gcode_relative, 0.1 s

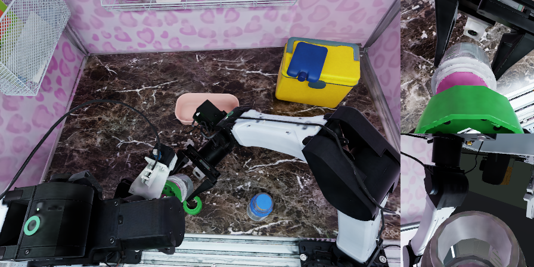R 138 90 150, -70 69 -18, -68 -72 -15, 66. L 87 110 238, 41 -18 -90, -39 -92 1, 68. Camera -4 -8 699, 46 9 -88, 4 -100 -8

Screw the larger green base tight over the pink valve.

T1 G91 G1 X0.0 Y0.0 Z0.0 A0.0 B0.0 C0.0 S24.3
T2 G91 G1 X0.0 Y-0.1 Z-0.5 A-1.7 B0.8 C3.5 S27.1
